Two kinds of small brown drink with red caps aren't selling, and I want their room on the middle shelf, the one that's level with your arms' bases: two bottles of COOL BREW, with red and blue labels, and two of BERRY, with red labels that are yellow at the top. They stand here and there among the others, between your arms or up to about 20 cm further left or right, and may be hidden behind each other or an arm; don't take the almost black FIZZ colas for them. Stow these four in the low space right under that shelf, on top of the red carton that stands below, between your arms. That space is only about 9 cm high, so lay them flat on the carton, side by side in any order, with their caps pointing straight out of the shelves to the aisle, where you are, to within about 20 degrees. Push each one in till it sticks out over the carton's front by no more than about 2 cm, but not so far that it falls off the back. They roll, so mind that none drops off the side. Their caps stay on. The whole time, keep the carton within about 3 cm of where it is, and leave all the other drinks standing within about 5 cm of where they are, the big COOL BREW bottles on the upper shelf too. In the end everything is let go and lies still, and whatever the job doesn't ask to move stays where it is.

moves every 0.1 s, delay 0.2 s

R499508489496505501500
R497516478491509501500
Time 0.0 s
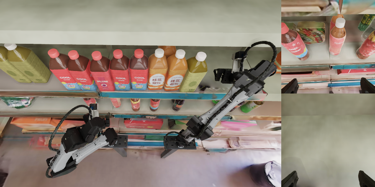C560 R604642368501553584600501499093 L438690327504555583600499497093

R494520466488514501500
R491518457488517500500
R492514461490515499500
R491516461489515499500
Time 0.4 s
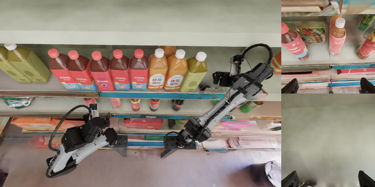C560 R603647361508561579599500489093 L438690327504555583600499497093

R491520462488516500500
R492521465488515501500
R489521464488516501500
R487522462488517500500
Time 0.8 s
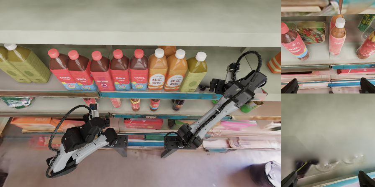C560 R599652350520568570597496476093 L438690327504555583600499497093

R486522465489517501500
R484524465490517500500
R484525466490518500500
R484527467490518501500
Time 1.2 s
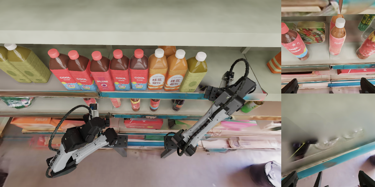C560 R594658340530575560593492464093 L438690327504555583600499497093

R486526474494518500500
R487526480498519500500
R489527487500517500500
R492523489504518500500
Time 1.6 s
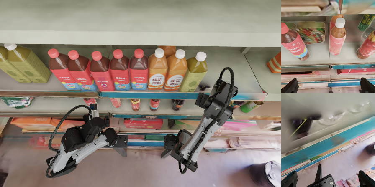C560 R585667333533579552590489458093 L438690327504555583600499497093

R496516491506517499500
R499512492508515499500
R501509494508513499500
R501509494508511499500
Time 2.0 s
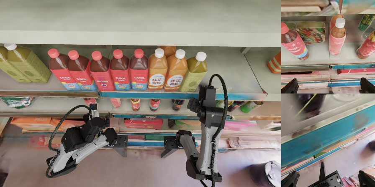C560 R578675332535578552589491455093 L438690327504555583600499497093

R497510498510507500500
R494512501512505500500
R489513505514502500500
R486511509516501500500
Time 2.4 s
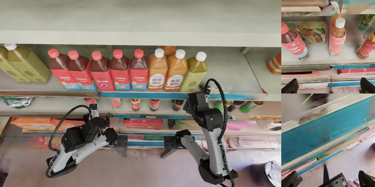C560 R574680333533575557589495455093 L438690327504555583600499497093

R482509513518501501500
R480507515520501503500
R484503514519502503500
R481504513519500503500
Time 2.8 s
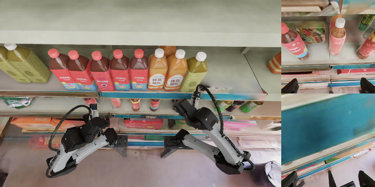C560 R564686336525568569594500466093 L438690327504555583600499497093

R475505512520497502500
R473507510518495501500
R472509509517496501500
R472510509516496501500
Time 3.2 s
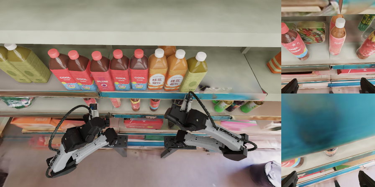C560 R554691339516559579597504477093 L438690327504555583600499497093

R468513508516494500500
R478506507513497501500
R477507507511497501500
R474509507511496500500
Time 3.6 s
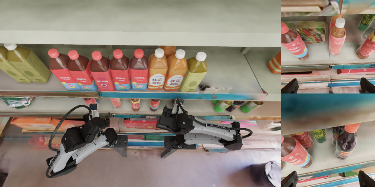C560 R544698340511551585599505484093 L438690327504555583600499497093

R468517507510494497500
R475511505509495497500
R475511506508495498500
R475510506508495498500
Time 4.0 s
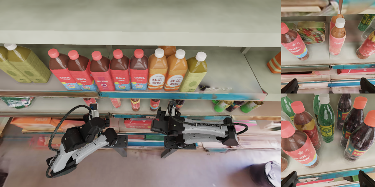C560 R536704342508547588599503489093 L438690327504555583600499497093

R475513506508495497500
R477510506507496498500
R480507505507496498500
R483504504506497499500
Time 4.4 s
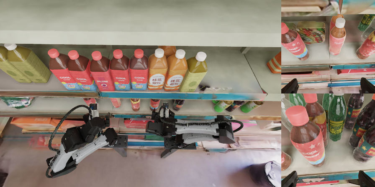C560 R530710343505545589600502493093 L438690327504555583600499497093

R487501504506497499500
R490501503505498498500
R493500503505498498500
R494500503504499497500
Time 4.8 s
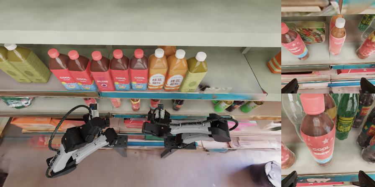C560 R524714343503544590600501496093 L438690327504555583600499497093

R494500503504499497500
R494501503504499497500
R496499502504499497500
R499497502504499498500
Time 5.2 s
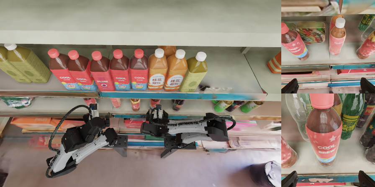C560 R521716344502544590600500498093 L438690327504555583600499497093

R502497502504500497500
R503496502504500497500
R504496502504500497500
R504496502504500497500
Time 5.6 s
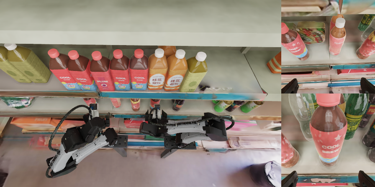C560 R520716344501544590600501499093 L438690327504555583600499497093

R504496501503500497500
R502496501503500498500
R501497500
R501498500
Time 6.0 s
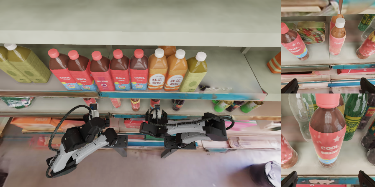C560 R521715344502541591600499499093 L438690327504555583600499497093

hold
hold
hold
hold
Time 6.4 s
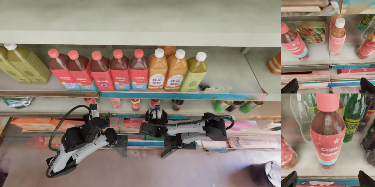C560 R521715344502540592600498499093 L438690327504555583600499497093

R500504505498500501500
R500508510497500501500
R498508520497499502500
R494506529497499503500
R489503522497497504500
R484500521498495504500
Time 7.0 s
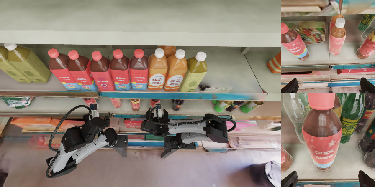C560 R524717349506541591600495496093 L438690327504555583600499497093

R484499520498495504500
R488500522499496503500
R488501520499496503500
R488502514499495503500
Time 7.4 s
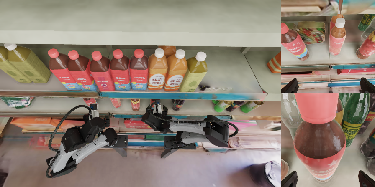C560 R524717356506541591600496496093 L438690327504555583600499497093

R488500512499496504500
R490498511499497504500
R491497511499497504500
R492496511500498504500
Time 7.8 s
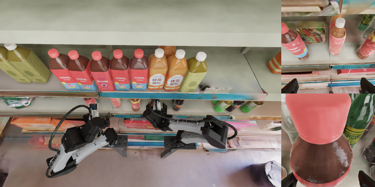C560 R523717359505541591600495497093 L438690327504555583600499497093

R491495512500498504500
R491495512500498504500
R490495510500498505500
R489495507500498506500
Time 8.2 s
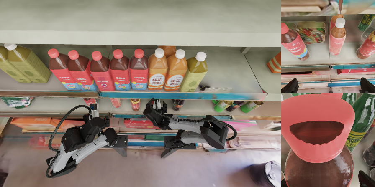C560 R524717362506541591600493497093 L438690327504555583600499497093

R489495506500498506500
R490495505500498506500
R490495505500498506500
R490495505500498506500
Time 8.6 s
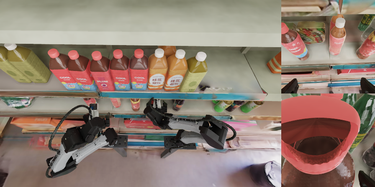C560 R523717362505541591600493497093 L438690327504555583600499497093

R491495505500498505500
R493496503501499504500
R495497502
R498498501
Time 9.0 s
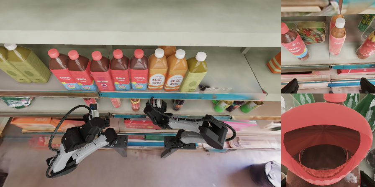C560 R522716363502542591600497499093 L438690327504555583600499497093

hold
hold
hold
hold
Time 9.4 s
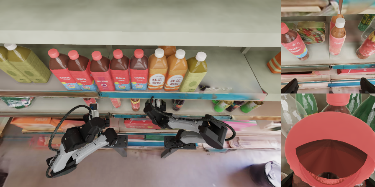C560 R521716364502541591600498499093 L438690327504555583600499497093

R501500499500500499460
R501500499500500499460
R501500499500500499460
R500500499500500500460
R500500500500500500460
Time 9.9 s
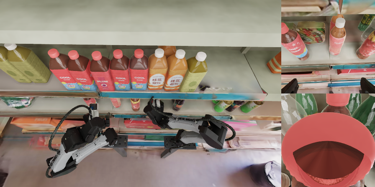C560 R521716364502541591600498499063 L438690327504555583600499497093

R501500500500500500460
R500479501505503504490
R498459502510506509490
R497464494510502503490
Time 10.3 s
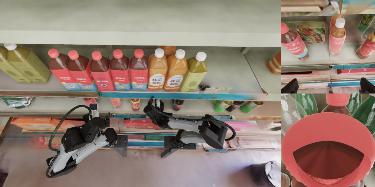C560 R521716364502541591600498499063 L438690327504555583600499496093

R495469486511497499490
R492473479511493494490
R492476476511490490490
R492480476509489487490
